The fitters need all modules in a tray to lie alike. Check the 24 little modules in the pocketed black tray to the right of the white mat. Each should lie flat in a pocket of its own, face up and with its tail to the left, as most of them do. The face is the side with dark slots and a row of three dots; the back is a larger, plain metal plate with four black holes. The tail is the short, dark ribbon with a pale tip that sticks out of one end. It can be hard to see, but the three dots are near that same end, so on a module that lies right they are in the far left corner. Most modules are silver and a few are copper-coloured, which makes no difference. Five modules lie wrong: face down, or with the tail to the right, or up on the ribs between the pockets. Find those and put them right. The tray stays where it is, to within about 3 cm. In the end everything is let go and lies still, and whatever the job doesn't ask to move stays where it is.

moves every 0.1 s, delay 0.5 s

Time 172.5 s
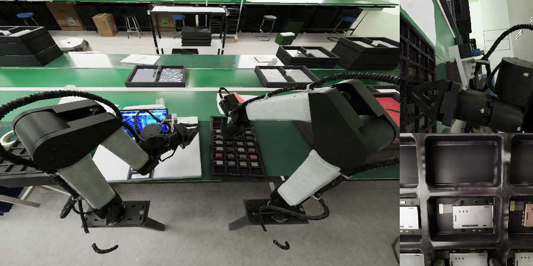C552 R539637350502595531600499495033 L502608341581502559507401493022

R504438464503499499500
R505439458503499498500
R509442454502500497500
R511446455501501497500
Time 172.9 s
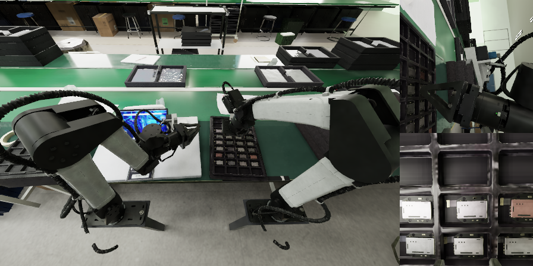C552 R540629349500594535600502495033 L502608341581502559507401493022

R512449457500502497500
R512459464499502497500
R511469470499502497500
R510482479498502497500
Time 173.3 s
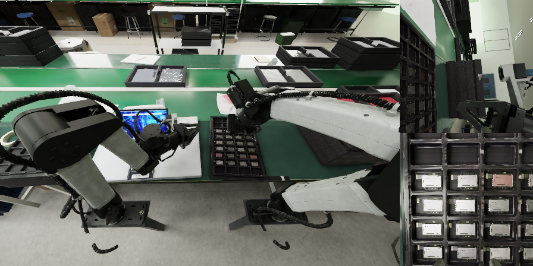C552 R540612340500591540600502496033 L502608341581502559507401493022

R507488485
R505489491
R502489494
R501488495
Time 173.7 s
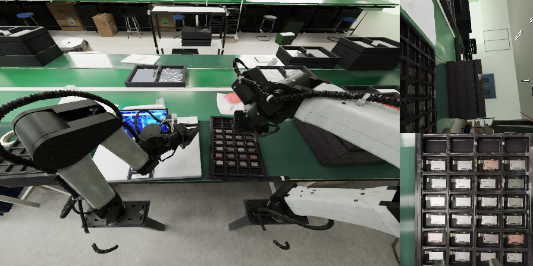C552 R542598330501590543600501497033 L502608341581502559507401493022

R500488495
R500488496
R500488496
R500488496
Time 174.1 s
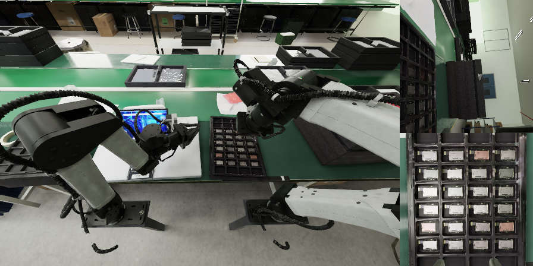C552 R544597327504591541600498495033 L502608341581502559507401493022

R500488496
R500488496
R500488496
R500488496
R500490497
R501494497
R501498498
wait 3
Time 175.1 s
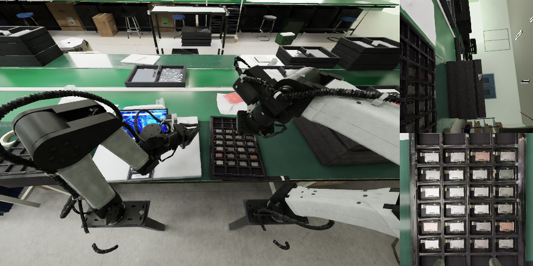C552 R543595327503591542600499495033 L502608341581502559507401493022

hold
hold
hold
hold
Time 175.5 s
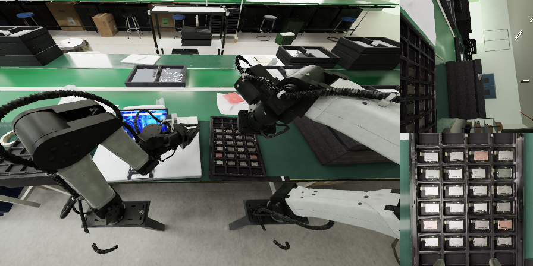C552 R544595326503591542600499495033 L502608341581502559507401493022

hold
hold
hold
hold
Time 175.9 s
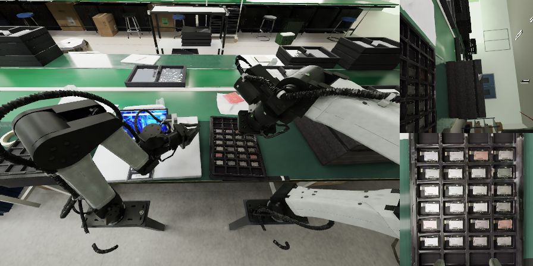C552 R544595326503591542600499495033 L502608341581502559507401493022

hold
hold
hold
hold
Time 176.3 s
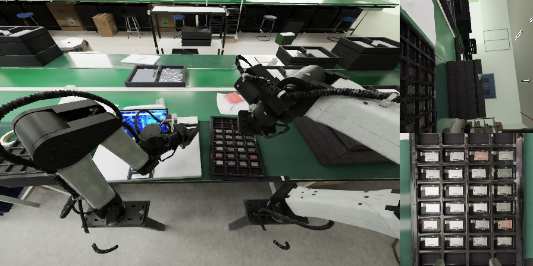C552 R544595326503591542600499495033 L502608341581502559507401493022

done
